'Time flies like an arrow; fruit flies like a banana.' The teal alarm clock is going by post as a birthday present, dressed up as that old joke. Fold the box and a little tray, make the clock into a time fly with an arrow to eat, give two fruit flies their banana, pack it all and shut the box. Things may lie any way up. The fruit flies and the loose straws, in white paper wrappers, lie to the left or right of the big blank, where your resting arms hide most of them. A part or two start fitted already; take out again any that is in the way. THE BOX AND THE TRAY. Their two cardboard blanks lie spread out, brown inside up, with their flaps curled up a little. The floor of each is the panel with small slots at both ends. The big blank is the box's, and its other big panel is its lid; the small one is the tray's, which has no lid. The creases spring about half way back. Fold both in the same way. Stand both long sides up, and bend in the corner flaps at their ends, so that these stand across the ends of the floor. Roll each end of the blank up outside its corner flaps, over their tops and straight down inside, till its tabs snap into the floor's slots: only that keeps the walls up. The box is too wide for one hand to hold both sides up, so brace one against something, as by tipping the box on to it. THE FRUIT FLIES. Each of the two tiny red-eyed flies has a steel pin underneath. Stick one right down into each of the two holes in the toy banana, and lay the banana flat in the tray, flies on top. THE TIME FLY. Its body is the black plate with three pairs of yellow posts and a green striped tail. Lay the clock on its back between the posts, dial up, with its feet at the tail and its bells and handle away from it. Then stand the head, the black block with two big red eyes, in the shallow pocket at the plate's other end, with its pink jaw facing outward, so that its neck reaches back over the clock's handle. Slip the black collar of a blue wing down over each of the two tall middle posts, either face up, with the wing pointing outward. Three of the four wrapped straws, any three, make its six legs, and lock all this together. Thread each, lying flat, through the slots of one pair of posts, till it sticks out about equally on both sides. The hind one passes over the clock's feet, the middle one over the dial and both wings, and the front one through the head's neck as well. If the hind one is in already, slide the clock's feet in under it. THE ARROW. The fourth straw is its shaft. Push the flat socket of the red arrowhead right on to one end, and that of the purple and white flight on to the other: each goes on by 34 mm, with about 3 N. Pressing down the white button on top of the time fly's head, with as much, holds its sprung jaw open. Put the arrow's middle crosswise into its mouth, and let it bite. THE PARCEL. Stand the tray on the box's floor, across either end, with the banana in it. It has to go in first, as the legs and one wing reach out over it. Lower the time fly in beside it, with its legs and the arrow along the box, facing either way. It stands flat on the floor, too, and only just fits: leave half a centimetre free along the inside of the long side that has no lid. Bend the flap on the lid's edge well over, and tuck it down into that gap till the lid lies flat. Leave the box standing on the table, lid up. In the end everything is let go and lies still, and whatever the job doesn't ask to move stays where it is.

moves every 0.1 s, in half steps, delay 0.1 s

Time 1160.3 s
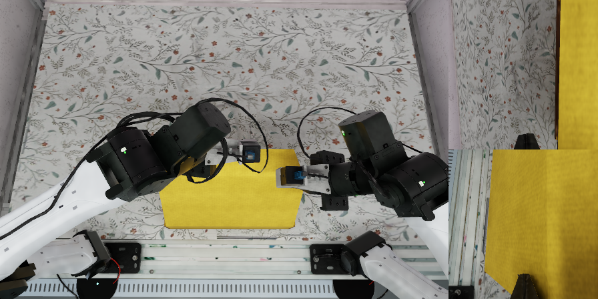C572 R535666287440580508500490600000 L495658309534581548497552415000

R497496501 L489502494
R497496501 L489502494
L489502494
L489504494
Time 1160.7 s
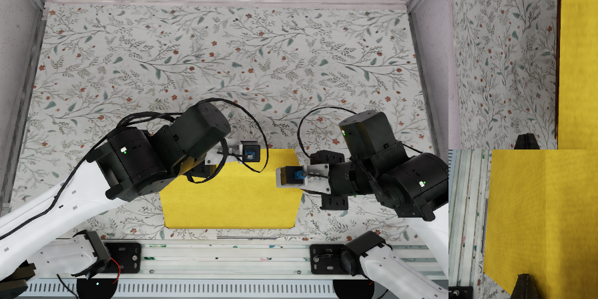C572 R535666287440580508500490599000 L495658309534581549497552415000

L491502495
L495500496
hold
hold
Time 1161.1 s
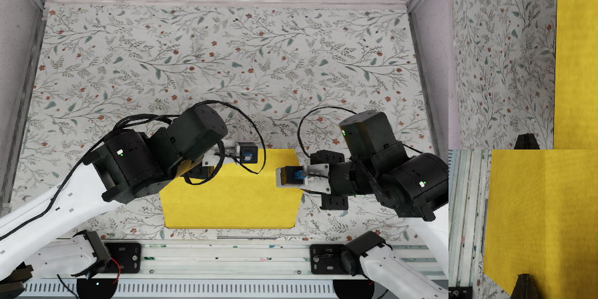C572 R534666288440580509500489599000 L494658309533581549498552415000

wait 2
L498500489
R501498498 L499498480
L499504487
L497510497
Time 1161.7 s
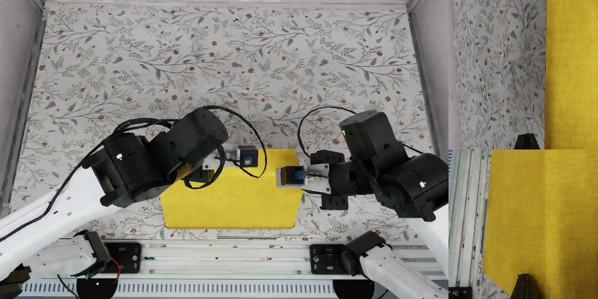C572 R534665288440579509500489599000 L495658307534580549498553415000

L493520506
L497522507
L498524506
L497528503
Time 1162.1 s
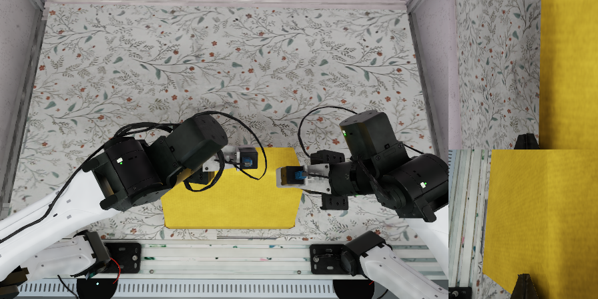C572 R534665288440579509500489599000 L495659308534579551499555416000

L496532499495504502500
L498536495494504504500
L497538490485506505500
L496542488478506507500
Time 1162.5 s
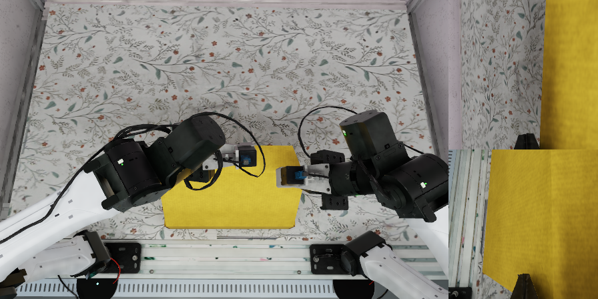C572 R534665288440579509500489599000 L495660309535577553501556417000

L497546486467506507500
L496552483460506509500
L498556478455506511500
L497552469452508509500
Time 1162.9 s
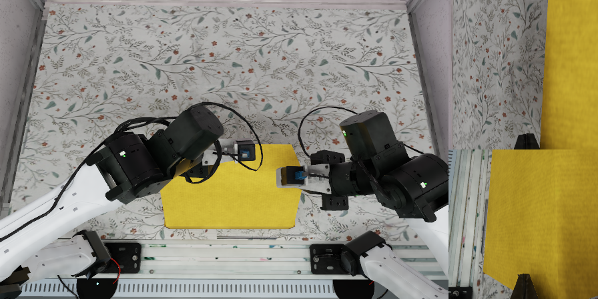C572 R534665287440579509500489599000 L495662310536579549503551414000

L497548463448508508500
L496548460447508505500
L495546456444508507500
L497546452444510507500
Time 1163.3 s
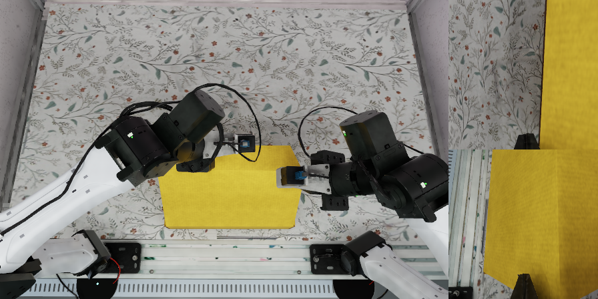C572 R534665287440579509500489599000 L495667310535587534502536407000

L496544449442508506500
L495540447442508506500
L495536445443508504500
L495532445443508504500
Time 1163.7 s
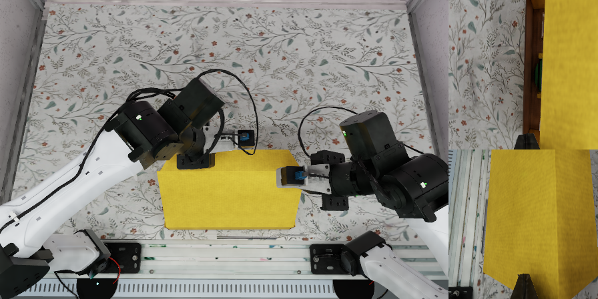C572 R534665287440579509500489599000 L495671309535592518501519402000

L496526449452508503500
L496524449452508503500
L494522448452508503500
L495522447447508504500
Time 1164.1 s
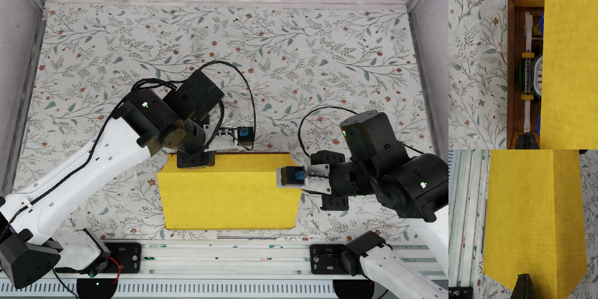C572 R534665287440579509500489599000 L495673307535593506501505400000

L495518451456508503500
L495512457465508502500
L495506462473508503500
L495506468478506502500
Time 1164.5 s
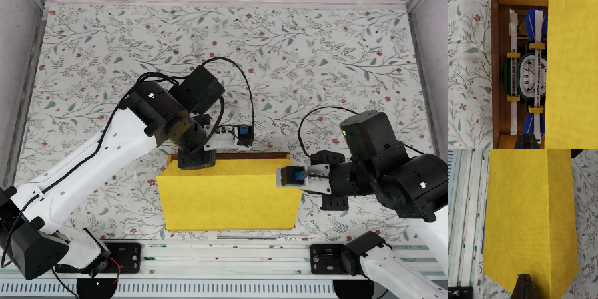C572 R534665287440579509500489599000 L495675304535593493501492400000

L495506473480506503500
L495506474480506503500
L495506474480506503500
L497506473480506503500
L495506473482506502500
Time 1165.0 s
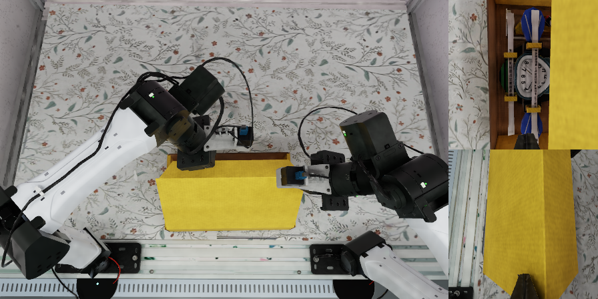C572 R534665287440579508500489599000 L495675303535593491500491400000

L497506475482506502500
L495506474482506502500
L495506474482506502500
L497506475482506502500
L497506475482506502500
L495506474482506502500
L495506474482506502500
L495506474482506502500
L497506475482506502500
L495506474482506502500
L496506477484504503500
L495506479484504503500
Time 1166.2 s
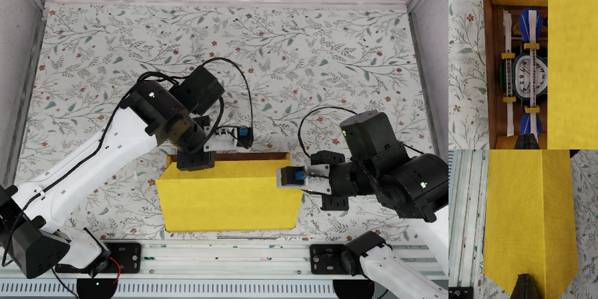C572 R534665287440579508500490599000 L495675303535593490499489401000

L497506480484504503500
L497506480486504503500
L497506480486504503500
L496504481486504503500
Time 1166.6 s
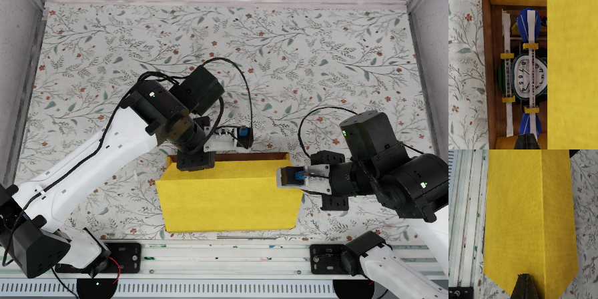C572 R534665287440579508500490599000 L495676302535593489499488401000

L496504483486502503500
L496504483486502503500
L496504481486504503500
L496504481486504503500
L496504481486504503500
L496504481487502501500
L496504481487502501500
L496502483489502502500
L497502486490502503500
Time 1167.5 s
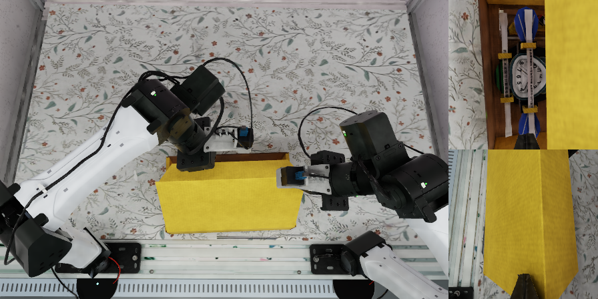C572 R534665287440579508500490599000 L495676302535593487499487401000

L496502488490502503500
L496502488491502501500
L496502488493502502500
L498502489493502502500
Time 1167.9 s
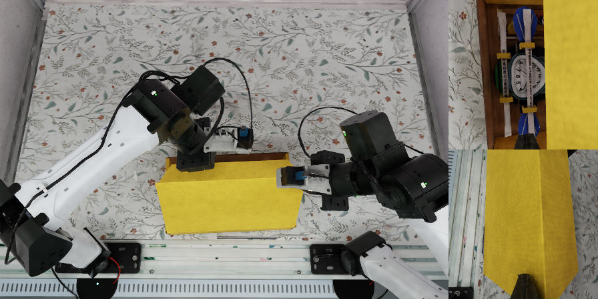C572 R534665287440579508500490599000 L494676302535593486499486401000

R502494484502496501500 L496488488506498502500
R501490468501492503500 L493474489520492503500
R503486458503492503500 L492466486533492502500
R502488454500494504500 L489464483540492502500
R503494458 L490470488542492501500
R505500465497500503500 L491478495542490503500
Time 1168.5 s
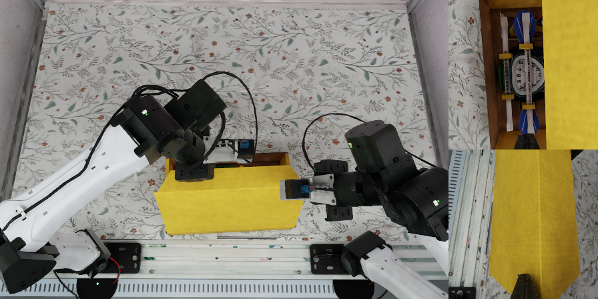C572 R534663283437577509497485599000 L494672298534594497499497400000

R506504468 L494482498542490503500
R506510468496502500500 L494482498539490504500
R505514474494502498500 L495484496535490503500
R505516481494502498500 L496486494533490502500
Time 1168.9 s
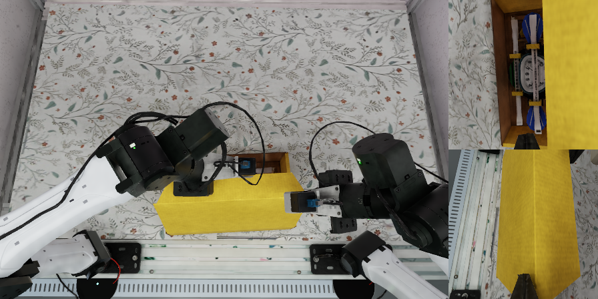C572 R534660278434575511497483598000 L494668295534593515498516401000

R505516491494502498500 L495490496525490501500
R505518498495502496500 L496492494519490501500
R504516500495502496500 L494498498505490498500
R503516499495500496500 L496504499494492498500
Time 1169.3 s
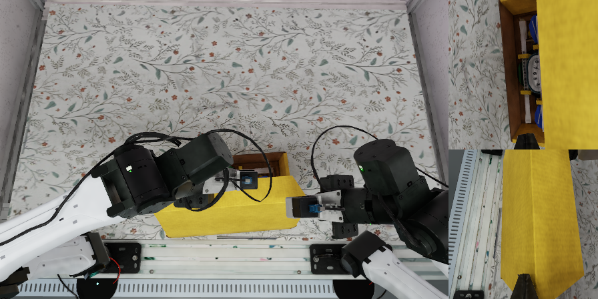C572 R535660276434574511497483598000 L494666292532591528499530404000

R503516499495500496500 L497508497488494498500
R503516499495500496500 L497512492482496497500
R503516499495500496500 L498514489479496499500
R503516499495500496500 L499518487478498500500
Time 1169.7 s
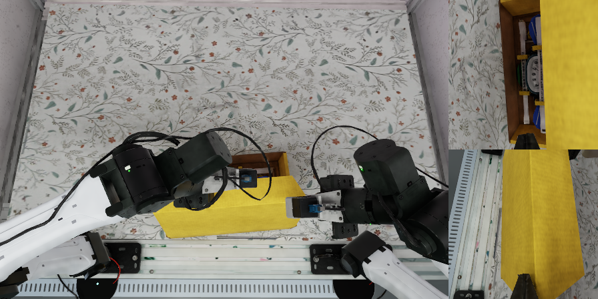C572 R535660276434574511497483598000 L494666292534591525501527404000

R503514499495500496500 L497518484482498502500
R502510501 L497516484484498503500
R502506501 L499512487487498501500
R502504501 L498512489489498502500
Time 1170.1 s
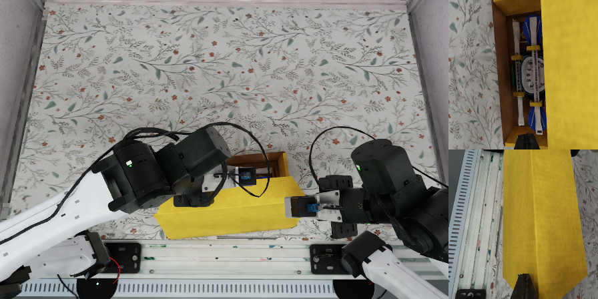C572 R535661276435575509497485599000 L494667292534592521501522402000

R502504501 L498512489489498502500
R502504501 L498510489490498503500
R502504501 L498510489491498501500
R502504501 L497510490491498501500
R502504501 L497510490491498501500
L497510490491498501500
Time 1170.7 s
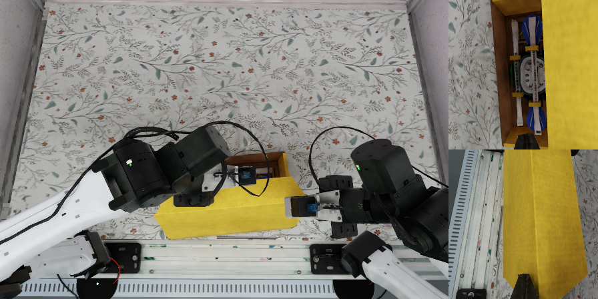C572 R535661276435575509497485599000 L494667291534592520501521402000

L497510490493498502500
L497510490492498503500
L497510490492498503500
L497510492493498502500
L497510492493498502500
L497510492493498502500
L497510490493498502500
R499500504501494503500 L497510501489492502500
R498500506501488503500 L498510510485486501500
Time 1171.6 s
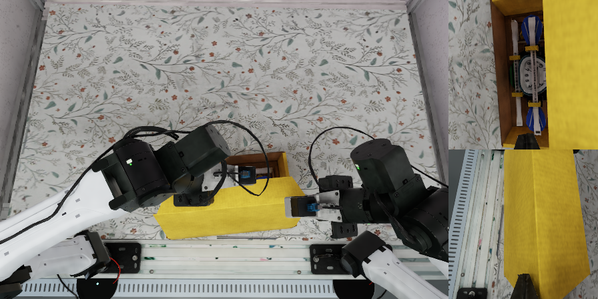C572 R535662276435576509496486599000 L494668292534592520502520402000

R498502512501488503500 L499512515483488500500
R498502512499490502500 L500510511481492499500
R496498511500492504500 L502508507482498497500
R497498514500494504500 L502506505482500497500
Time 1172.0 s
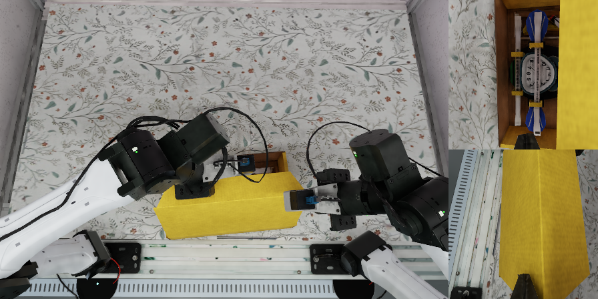C572 R535663279435576506493486599000 L493670295532593516508514401000

R497498514500494506500 L502506505484502496500
R496498516500496506500 L502506505484504496500
R495498518500496504500 L503506503484506496500
R495500518500496504500 L503506503484506496500
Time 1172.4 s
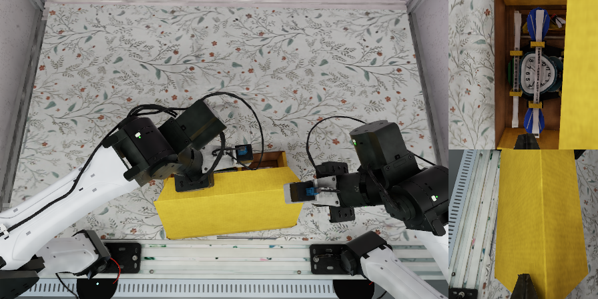C572 R535664282434575504493488599000 L493672297533594509510506401000

R495500519 L503506503484506498500
R494500521500496504500 L503506503484506496500
R494500521 L501506503484506496500
R494500521500498504500 L501506503484506496500
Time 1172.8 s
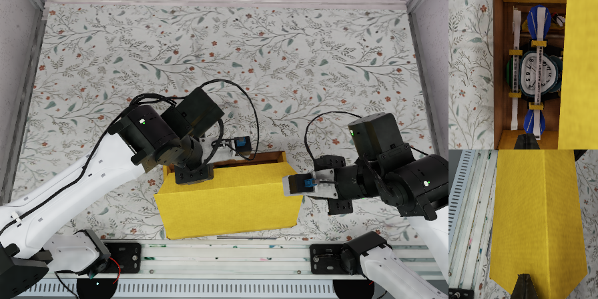C572 R535666285433575502492490599000 L492674300533594503511500401000

R494496515502498505500 L514500497484508496500
R495492509504498506500 L527494491486508497500
R495490502504498506500 L536490490491506496500
R496490500504498506500 L540488490495506496500
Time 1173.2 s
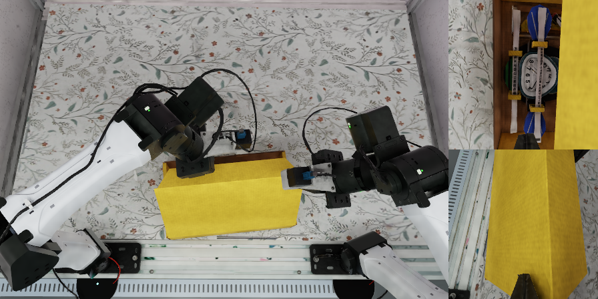C572 R535667287433575501492491599000 L493676301533594498511494401000

R496490500 L540488491497504497500
R496490499 L535490492
R496490499 L530492494
R494490498 L521494495
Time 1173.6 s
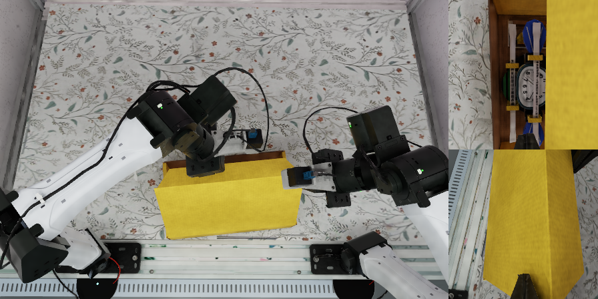C572 R535667288433574502491490599000 L499674301534594496508493401000

R495490496 L521494495
R495490496 L522494493
R495490496 L526492495
R495490496 L524494492
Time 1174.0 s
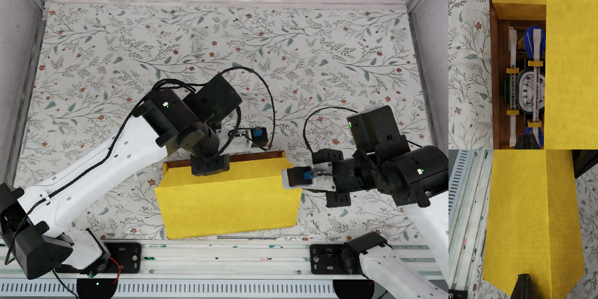C572 R535666288433574502491490599000 L501674302534594496508493401000

R495490496 L518494492
R495492496 L512496492
R497492497 L510496491
R496494499 L509498493
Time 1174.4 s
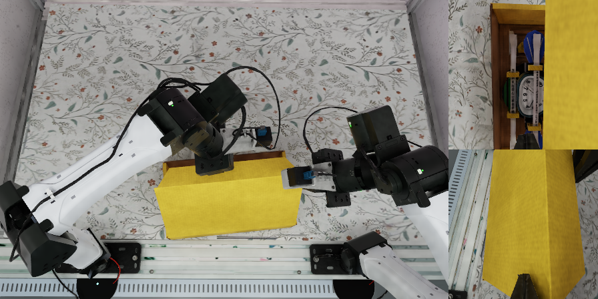C572 R534666288433574502491489599000 L502674302534594496509493401000

R496494499 L509498493
R496494499 L510498491
R497494497 L509498493
R497494497 L509498493
R496494499 L509498493
R496496499 L509498493
R496494499 L509498493
R496494499 L507498492
R496494499 L505498491
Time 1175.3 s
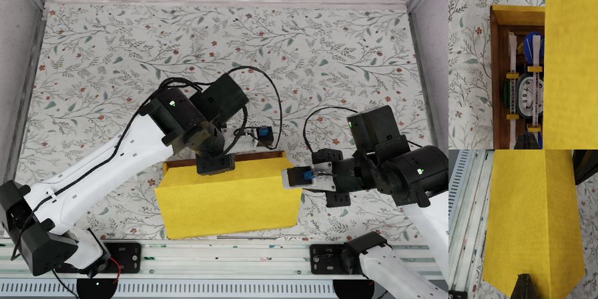C572 R534666288432574502491490599000 L503673302534594496509493401000

R499494497 L503498493
R498496499 L502500494
R498496499 L500500494
R498496499 L500500494
R498496499 L500500494
R498496499 L500500494
R498496499 L500500494
R498496499 L502500494
R498496499 L502500494
R498496499 L502500494
L501500496
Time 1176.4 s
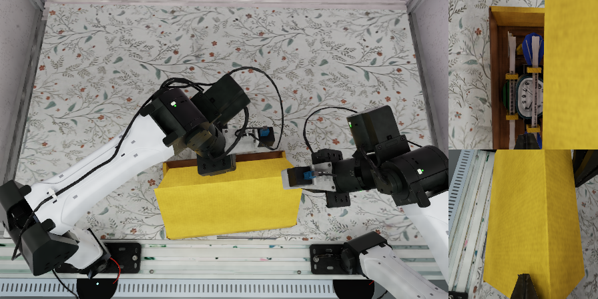C572 R534666287432573501491490599000 L503673302534594496509493401000

L501500496
R499498504 L500502496512500502500
R498498506 L500504494526500504500
R498498506 L499508491516500502500
R499496504 L498504495503498497500
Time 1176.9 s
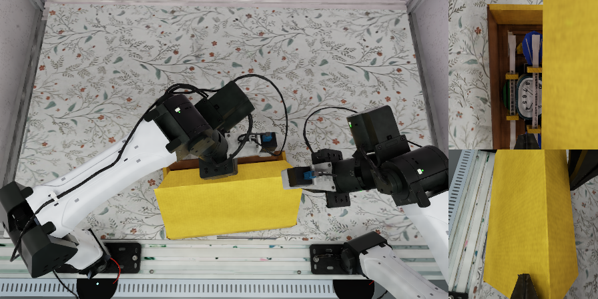C572 R534666287432573501491490599000 L504675300532595499507497400000

R500496504 L496498500489496494500
R500496504 L494500498483496494500
R500496504 L497504492479496494500
R500496504 L497506490476498495500
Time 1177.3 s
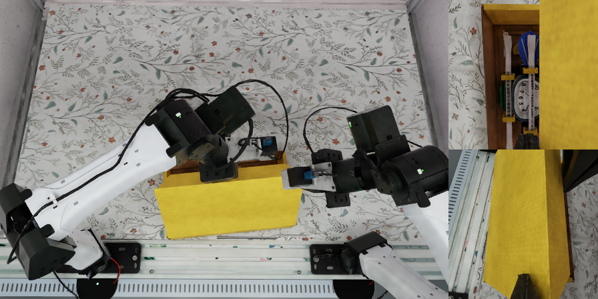C572 R534666287432573501491490599000 L504675299533594498507496400000

R500496504 L498508489475498497500
R500496504 L498508489475498497500
R500496504 L497506490482500497500
R499498502 L496502494488500498500
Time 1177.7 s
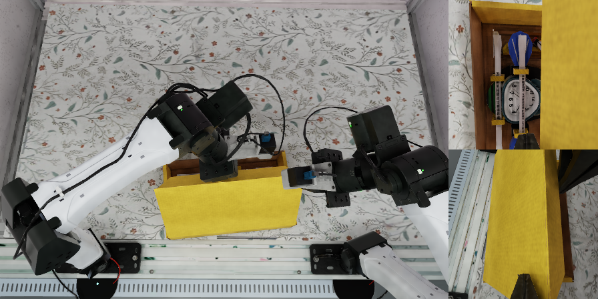C572 R534666287432573501491490599000 L504677298534593488508484402000

R499498502 L496500499493500497500
L496498499494500498500
hold
hold
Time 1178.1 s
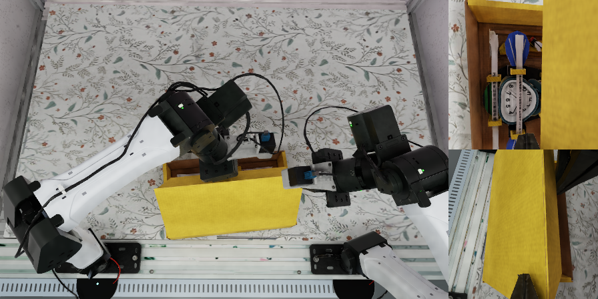C572 R534666288431573501491489599000 L504677297535593486509482402000

hold
L496498499
hold
hold
hold
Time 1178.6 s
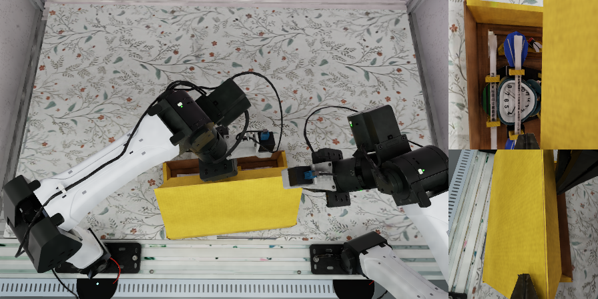C572 R534666288431573502491489599000 L504677297536592485509481402000

hold
hold
hold
R498502506499498497500 L494506511502500501500
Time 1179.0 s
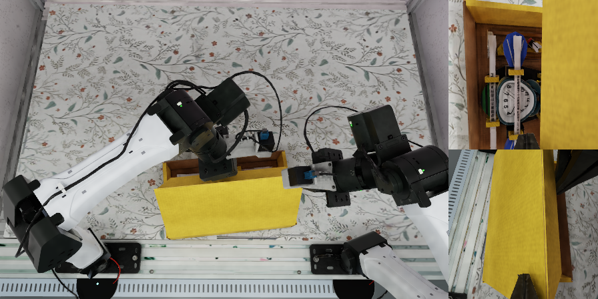C572 R534665288431573502491489599000 L504677297536592484509480402000

R496504511498498495500 L491510522506500500500
R495510519498498493500 L493516529504500500500
R498516523497500492500 L494524532502500501500
R501522526498500493500 L498530533500500500500
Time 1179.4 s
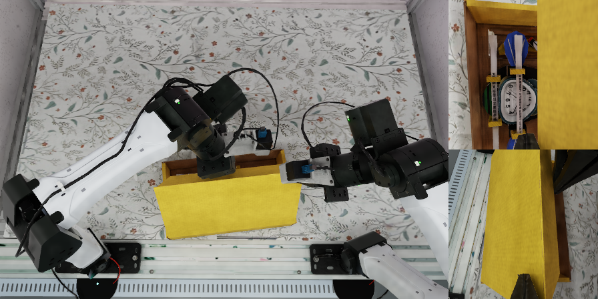C572 R533665290432573501491490599000 L503677299536592484508480402000

R502522524497500490500 L500534534498500499500
R502524522497500490500 L501534532498500499500
R504526523497500490500 L501534530496500499500
R505526521497500490500 L502534529497502497500
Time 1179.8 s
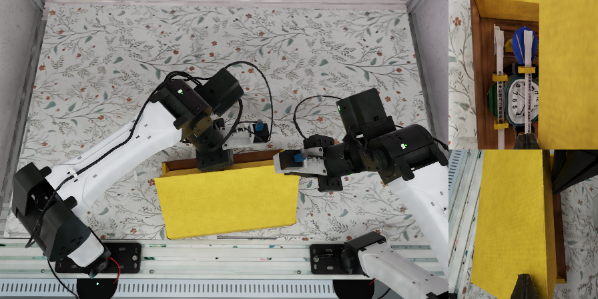C572 R532668295434575499490493599000 L503681302535591480509476403000

R505528521495500490500 L502534529495502496500
R505530521495502490500 L502536529495502496500
R505530521495502490500 L503536527495500496500
R506530519495502490500 L503538527497500497500
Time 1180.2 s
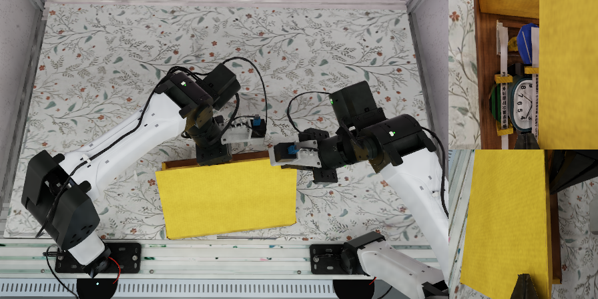C572 R531672299436577498490494599000 L502686305536590475509470405000

R508532518495502490500 L503538527497502497500
R508534518495500490500 L502540524497502497500
R509534516495500490500 L502540522495502496500
R508534512493500489500 L502538522497500497500
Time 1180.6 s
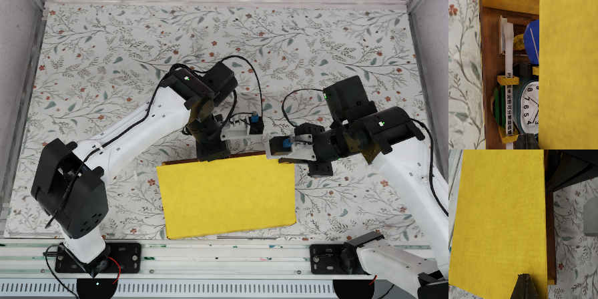C572 R531675303438578497490495599000 L502691307536588469508464407000

R509532510495502492500 L503536520497500497500
R509528505495502492500 L504532519
R511524500494502493500 L503524516
R510526495492500493500 L503524516
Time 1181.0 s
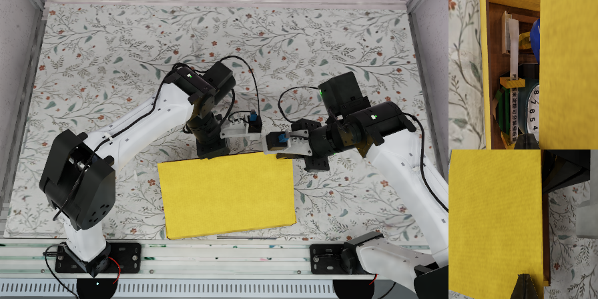C572 R530678306439579498490495599000 L502695308537586466508460409000

R511530493490500492500 L501528515
R511534493490500492500 L501534515503500499500
R511534493489502494500 L499536513
R512530490489502494500 L498530512
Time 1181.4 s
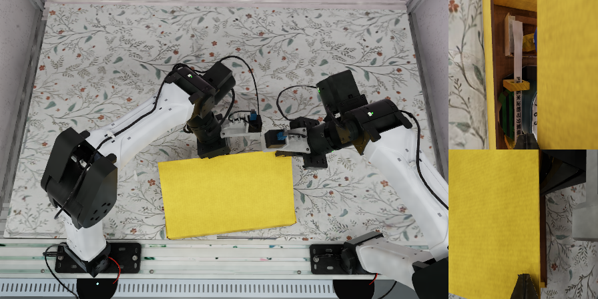C572 R530679307439579498490494599000 L503696309538586466508460409000

R513528483488502493500 L498524510
R512524479488500493500 L498518510
R512524479488500493500 L499518508
R512524479486500492500 L497518507
R512524479486500492500 L497518507
R512524479486500492500 L497518507
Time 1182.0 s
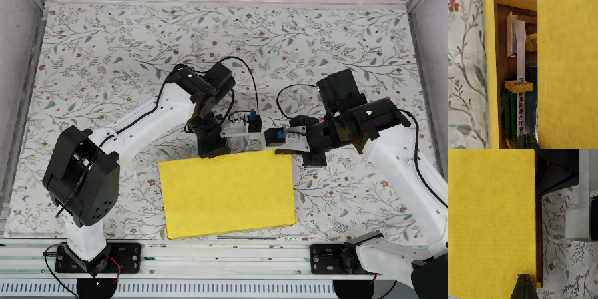C572 R530680309439579499490493599000 L503697310538586466508460409000

R513522477488500493500 L497518507
R513522477488502493500 L497518507
R513522477488502493500 L496516505
R514522475486502492500 L496516505
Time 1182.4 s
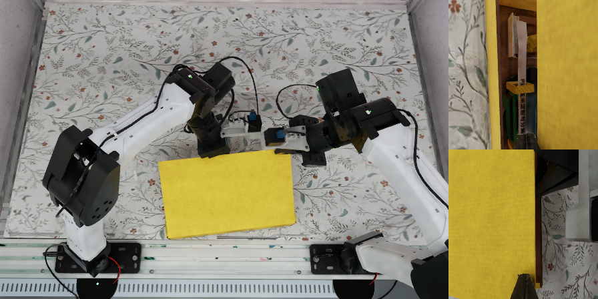C572 R530680309439579499490493599000 L503698310539586466507460409000

R514522475486502492500 L496516505
R514522473486502492500 L496514505
R514522473486502492500 L496514505
R514522473486502492500 L496512505
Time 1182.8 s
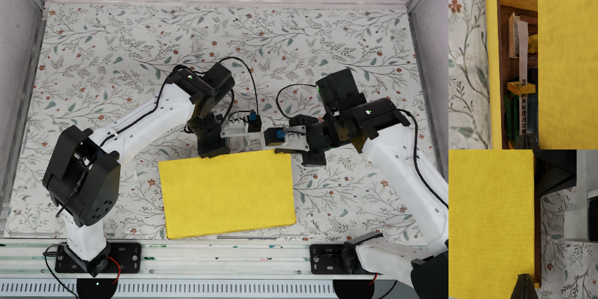C572 R530680309439579499490493599000 L503698310539586466507460408000

R514522473486502492500 L496510505
R514522473486502492500 L496512505
R513518477488500493500 L497510503
R511512483489500494500 L497506503
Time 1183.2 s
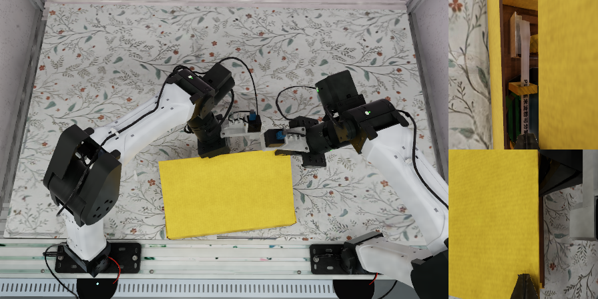C572 R530682308439580498490495599000 L503699310539586466507460408000

R507506488493500497500 L497504501
R504504491 L496504500
R503504493 L496504500
R501504492 L496504500
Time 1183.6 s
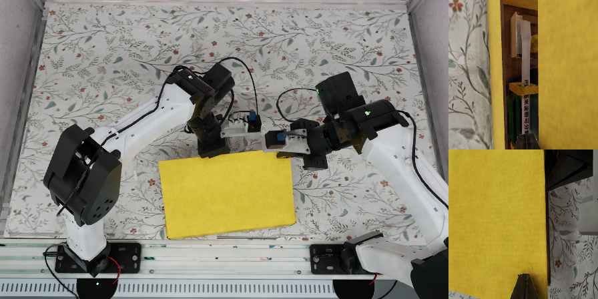C572 R531682307441580497490497599000 L503699310539586466507460408000

R501504492 L496504500
R501504492 L496504500
R501504492 L496504500
R501502492 L496502500
R501502492 L496502500
R500502494 L496502500
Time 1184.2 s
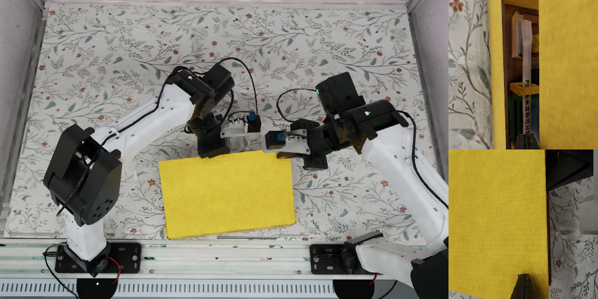C572 R531683307441580496490497599000 L503699311539586466507461408000

R500502494 L496502500
R500502494 L496500500
R500502494 L495500502
R500502494 L496500500
R500502494
R500502496
L496500500
L497500501
